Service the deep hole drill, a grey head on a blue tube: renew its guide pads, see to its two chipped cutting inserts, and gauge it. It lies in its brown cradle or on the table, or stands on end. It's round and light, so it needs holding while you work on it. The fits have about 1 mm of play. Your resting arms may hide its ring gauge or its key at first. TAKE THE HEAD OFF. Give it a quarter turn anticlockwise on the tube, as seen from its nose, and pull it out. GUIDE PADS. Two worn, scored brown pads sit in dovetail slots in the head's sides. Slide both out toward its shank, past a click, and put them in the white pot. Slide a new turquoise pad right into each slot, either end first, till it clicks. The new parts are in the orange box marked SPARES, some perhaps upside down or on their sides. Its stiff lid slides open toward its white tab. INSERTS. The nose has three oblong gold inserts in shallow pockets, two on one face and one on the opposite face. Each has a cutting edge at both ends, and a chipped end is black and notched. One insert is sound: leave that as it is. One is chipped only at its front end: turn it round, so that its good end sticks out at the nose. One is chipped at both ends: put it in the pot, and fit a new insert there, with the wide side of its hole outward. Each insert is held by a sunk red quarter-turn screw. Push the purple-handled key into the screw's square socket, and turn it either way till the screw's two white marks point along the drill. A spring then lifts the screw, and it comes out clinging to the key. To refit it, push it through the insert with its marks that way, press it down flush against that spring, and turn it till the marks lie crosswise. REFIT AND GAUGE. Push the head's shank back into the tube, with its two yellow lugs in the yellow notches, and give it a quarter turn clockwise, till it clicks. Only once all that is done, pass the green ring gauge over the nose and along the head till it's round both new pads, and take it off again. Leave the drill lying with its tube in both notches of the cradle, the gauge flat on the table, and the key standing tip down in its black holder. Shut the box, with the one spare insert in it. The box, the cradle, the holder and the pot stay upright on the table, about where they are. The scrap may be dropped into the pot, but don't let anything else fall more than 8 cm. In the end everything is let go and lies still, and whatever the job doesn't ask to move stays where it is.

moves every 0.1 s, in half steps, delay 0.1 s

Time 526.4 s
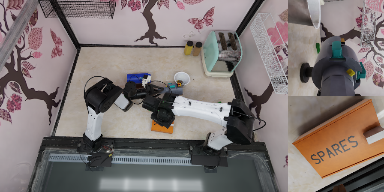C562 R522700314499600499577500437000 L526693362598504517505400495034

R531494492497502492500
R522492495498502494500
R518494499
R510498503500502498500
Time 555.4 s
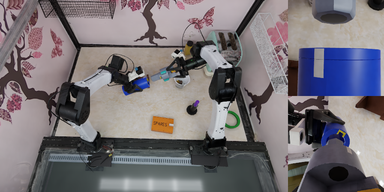C562 R533674377409537480536593508073 L494692369576564505518487402064

R498504502
R500502504
R500502504
R500502504
R500502504
R500502504
R500502504
R500502504
hold
R498502502500500502490
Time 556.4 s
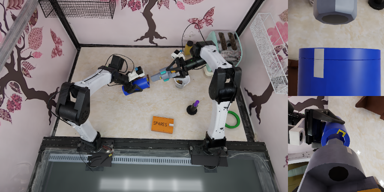C562 R533674377409537480537593508073 L494692369576565506518488402064

R498500500500502504490
R494504496
R493508489500504506490
R489504485501504508490
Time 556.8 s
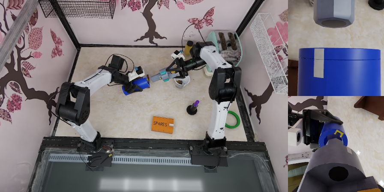C562 R533676377409537480537593507073 L494692370576565506518488402064

R485492487505504508490
R486480495509502509490
R486478499509502511490
R486482499505502510490
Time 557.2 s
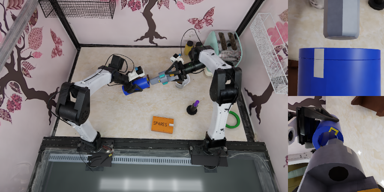C562 R532678375409537481537593506073 L494692369576565506518488402064

R486486495503502508490
R484486495504502506490
R486482497504502506490
R490480499506502506490
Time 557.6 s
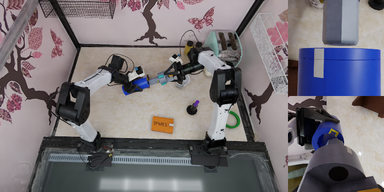C562 R530679374409536481536593506073 L494692370576565506518488402064

R494482500506502506490
R496484498504500504490
R496484498504500504490
R496482498504500506490
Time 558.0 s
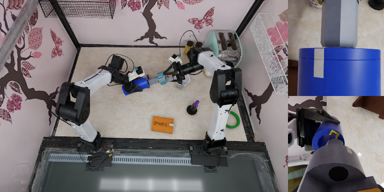C562 R529679374409536482536593506073 L494692370576565506518488402064

R496482498504500506490
R496482498504500504490
R496484498
R498486498
R498492500
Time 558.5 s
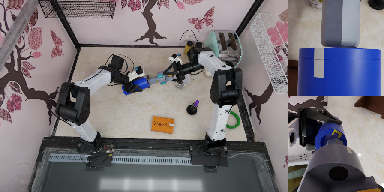C562 R529678374408536482535593508073 L494692370576565506518488402064

hold
hold
hold
R500504500
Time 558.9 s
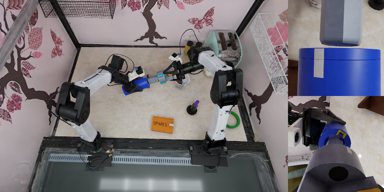C562 R529677374408535483534594508073 L494692370576565506518488402064

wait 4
R498502500498500502490
R498500500
R494502500
R492504501
R488506501498498502490
R486506501
R480508501
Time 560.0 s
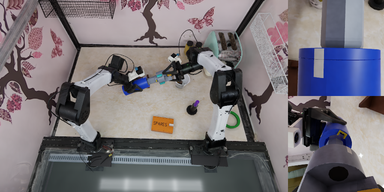C562 R528677374408534482533594508073 L494692369576565506518488402064

R476512500
R470514498
R472508498
R478504501
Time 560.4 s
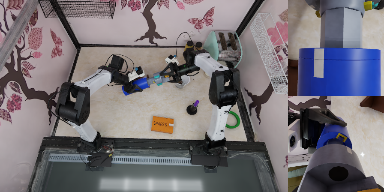C562 R524679373408533481532594506073 L494692369576565505518487402064

R484500501
R484500501
R484500501
R488498503
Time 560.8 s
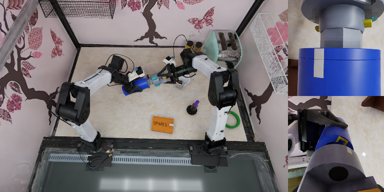C562 R521681373407532481532595505073 L494692369576565505518487402064

R490498503506502498490
R490498503506502498490
R494498504506500498490
R496498504506500496490
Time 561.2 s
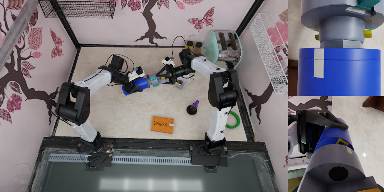C562 R519681372407532481532595505073 L494692369576565505518488402064

R498498504506500496490
R498498504506500496490
R498498504506500496490
R500498502504500496490
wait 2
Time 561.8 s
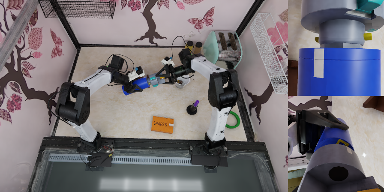C562 R519681372407532481531595505073 L494692369576565506518488402064

hold
hold
hold
hold
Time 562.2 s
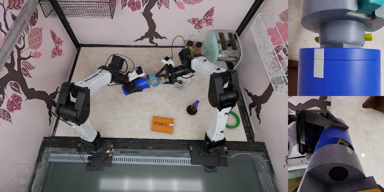C562 R519681372407533481532594506073 L494692369576565506518488402064

hold
hold
hold
hold
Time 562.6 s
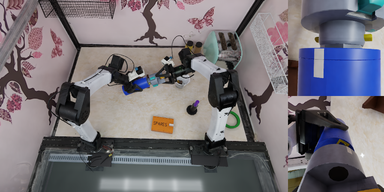C562 R519681373408534482533594507073 L494691370576565506518488402064

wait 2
R498500502
hold
R496500502
R492500501502500498490
R490502501
R486502499
R486502499500500496490
R486504499
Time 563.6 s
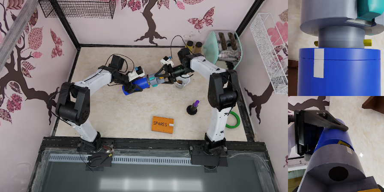C562 R517681372408535481534594507073 L494692370576565506518488402064

R484504499
R482506497
R482508497
R484508497
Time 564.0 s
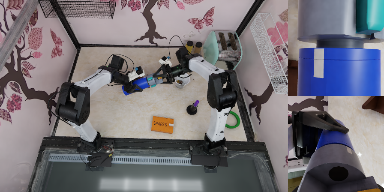C562 R515681372409537481536593508073 L494692369576565506518488402064

R490506497
R492506497
R494504498
R494504498
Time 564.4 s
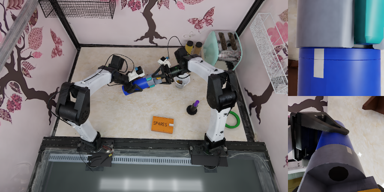C562 R514682372409537481536593507073 L494692370576565506518488402064

R494504498
R496504498
R496504498
R496504498
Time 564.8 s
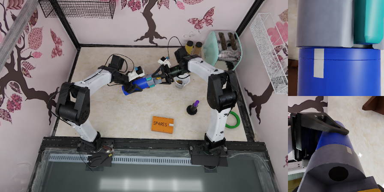C562 R514682372409537482536593507073 L494692370576565506518488402064

R496504498
R496502496
R498502496
R498502496
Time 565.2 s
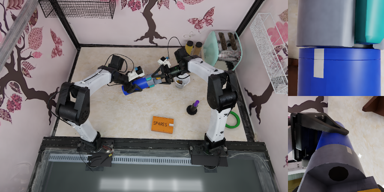C562 R514682372409536482536593507073 L494692370575565506519488402064

R498502496
R498502496
R498502496
R498502496
hold
R498500498476506496490 L502498500
R498500498454514493490
R498500498421528485490
R498500500395538481490
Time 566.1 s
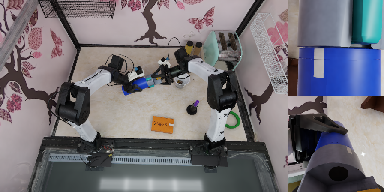C562 R513682372409536482537593497073 L494692370576565506518487403064

R500502500375544476490
R500502500369548473490
R500502500365550473490
R500502502361550473490
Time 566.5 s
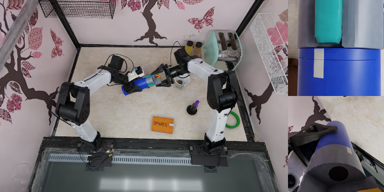C562 R513681372408535481539572443073 L494692369576565506518488402064

R502504500375546474490
R502504500389540477490
R502504500421528483490
R502502500445520486490 L504498500
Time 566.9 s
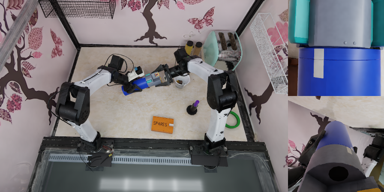C562 R513681372408534481529527408073 L494692369576565506519487403064

R500502500457514489490 L504498500
R500500500463512490490 L504498502
R500498500463512490490 L502498500
R500498500462512492490
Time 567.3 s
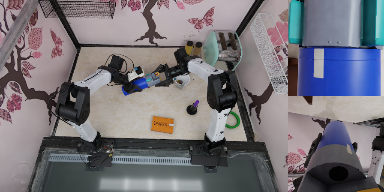C562 R513680372408534481523508403073 L494692370576565506519487403064

R498498500468510492490
R498498500474508492490
R498498500480506495490
R498498500484504495490
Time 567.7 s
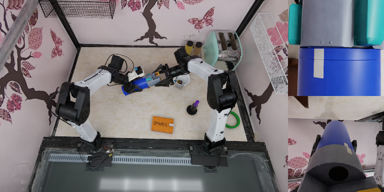C562 R513680372408534481520498402073 L494692370576565506518487403064

R498498500484504495490
R498498500484504495490
R498498500484504495490
R498498500484504495490
R498498500484504495490
R498498500484504495490
R500496500486504495490
R500496500488502495490
R504496500494500498490
R506494500498500498490
R510494501500498498490
R512494503502498498490
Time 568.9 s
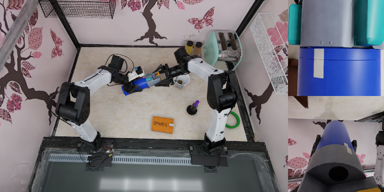C562 R513680372408534481520498402073 L494692369576565506518487403064

R516492505
R516494505
R516494505 L494502500
R516496505 L494504500
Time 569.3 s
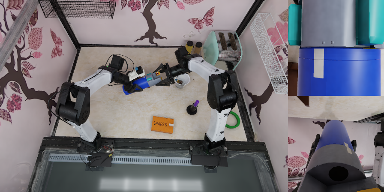C562 R514679372408535480521501402073 L495691370577564506517488402064

R514498505 L492504499
R514500505494502500490 L492506499
R512500505494502500490 L492506499
R512500507492502499490 L494506500
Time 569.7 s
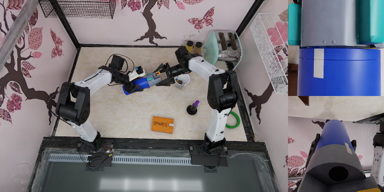C562 R514678372408535480522502402073 L495691369577563505516488402064

R512500507492502499490 L494506500
R512500507492502499490 L494506500
R508502505 L492506499
R506502504 L492506499
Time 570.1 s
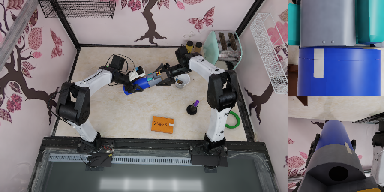C562 R514678372409536479523501403073 L496691369577563505516488402064

R506502502 L494506500
R506502502 L494506500
R506500502 L494506500
R504500502 L494506500
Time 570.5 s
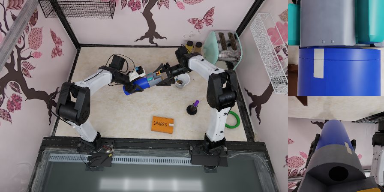C562 R514679372409535479523500403073 L496691369577563505517488402064

R504500502 L494504500
R504500502 L494504500
R504500502 L494504500
R504500502 L494504500
R504500502498502500522 L494504500
R504498502500502500522 L494504500
R504498502500502500520 L494504500
R498510502504500494500 L508488497501504492490
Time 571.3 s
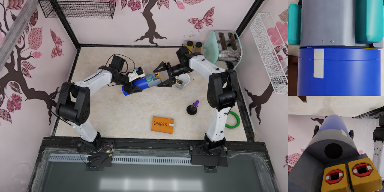C562 R516677372407531479521498402093 L493694370572569507521488403064

R492512497507498492500 L520480495503508486490
R492512497507498492500 L522478495503508484490
R500510500507500492500 L522478495503508484490
R510506505507500492500 L520478497503508486490
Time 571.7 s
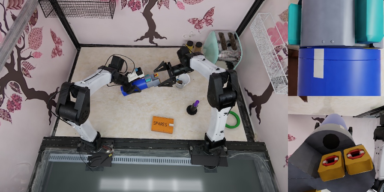C562 R516677372407531479521498402094 L492694370572569507521488403064

R532496508504500494500 L516482497503506488490
R547488511 L512486499501504490490
R564492508508500495500 L508490501500502494490
R572508501509498491500 L504494500
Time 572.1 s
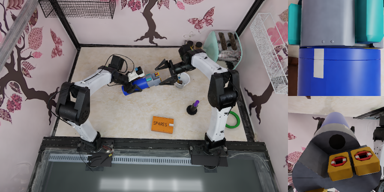C562 R519673374408533481521502402094 L494692370575566506519488402064

R573528485515494483500
R572534479525490480500
R574538473536486476500
R576536467542482473500
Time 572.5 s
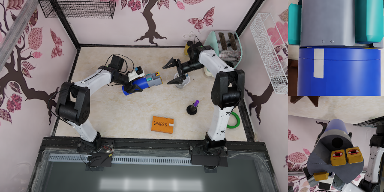C562 R529675374410539484522509403094 L494692370576565506518488402064

R579530461546480471500
R579524461548478469500
R581526463546476469500
R583530463544474467500
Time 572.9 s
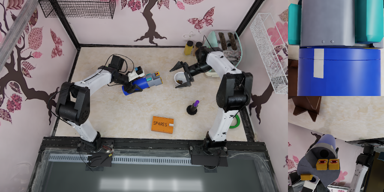C562 R540678370416553488530526408094 L494692370576565506518488402064

R585534463540470467500
R585536461538468464500
R585534461538466464500
R585534459536464464500
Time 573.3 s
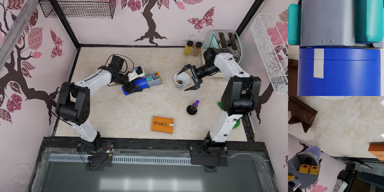C562 R552682367426567492544539419094 L494692370576565506518488402064

R587532460534462464500
R587532460530460464500
R589532458529458462500
R589532456525456462500
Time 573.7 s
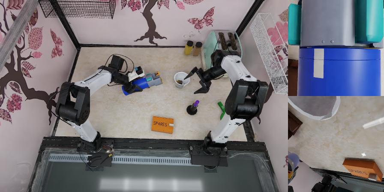C562 R564686363438578494561544434094 L494692370576565506518488402064

R591530456523454461500
R591530456518452463500
R591532456514450463500
R591532454512448463500
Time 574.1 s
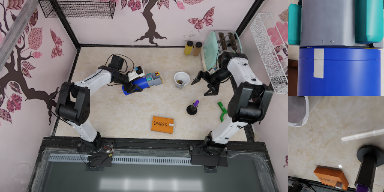C562 R577689359453588495579539452094 L494692370576565506518488402064

R591530454508446464500
R593528454508446464500
R593526456504446464500
R593526454500444466500
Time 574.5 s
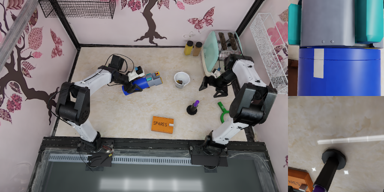C562 R590693355468595492592528473094 L494692370576565506518488402064

R593526458498444466500
R595526458496442468500
R591528460492444469500
R585524463490448473500
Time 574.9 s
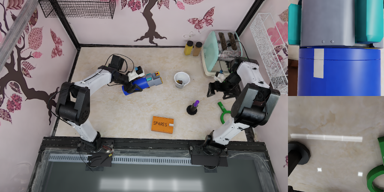C562 R602696350485598487599515496094 L494692370576565506518488402064

R570520469489456477500
R560520470487462481500
R550522471487468485500
R544522473487472487500
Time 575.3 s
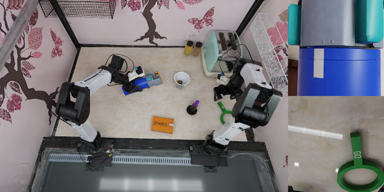C562 R612697348498599484599505514094 L494692370576565506518488402064

R538522474487476491500
R532520476487478491500
R526520478486484493500
R524520477486484495500
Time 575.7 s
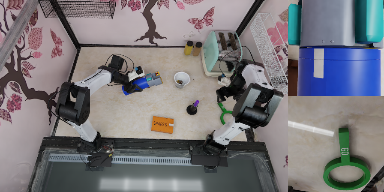C562 R616698347503598483597501523094 L494692370576565506518488402064

R526522476486486495500
R526522476484486495500
R520520477486488495500
R513520479488490497500
